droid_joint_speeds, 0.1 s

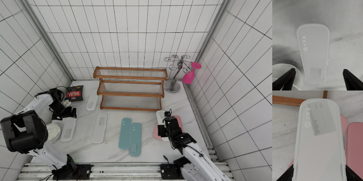R joints 20 50 24 -28 9 12, 235 -252 67, 61 4 -79, 6 -100 0, 72. L joints 20 103 78 -66 0 11, 303 415 75, -2 -1 -100, 15 -99 1, 91. Camera -56 -59 791, 65 0 -76, -1 -100 0

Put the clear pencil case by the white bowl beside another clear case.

[0.00, 0.00, 0.00, 0.00, 0.00, 0.00, 0.66, -0.01, 0.02, -0.11, 0.11, 0.00, -0.04, 0.00]
